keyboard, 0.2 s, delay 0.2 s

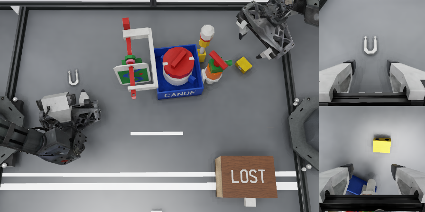R 243 716 385, -15 99 0, 62 9 -78, 63. L -254 780 268, -17 49 85, 98 2 19, 50. Camera 821, -1 96 29, 100 1 0

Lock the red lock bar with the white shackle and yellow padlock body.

R> f4
